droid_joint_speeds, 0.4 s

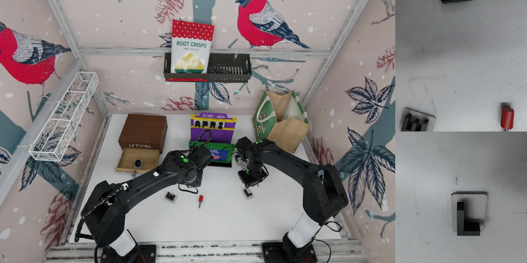R joints 27 99 71 -69 0 5, 248 -181 84, -12 -5 -99, 37 -93 0, 22. L joints -50 91 72 -56 -15 -36, 257 81 141, 35 -1 -94, -17 -98 -6, 42. Camera -128 72 919, 63 -3 -78, -2 -100 2

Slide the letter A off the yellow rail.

[0.00, 0.00, 0.00, 0.00, 0.01, 0.00, 0.75, 0.02, -0.34, -0.45, 0.73, -0.42, 0.22, 0.55]
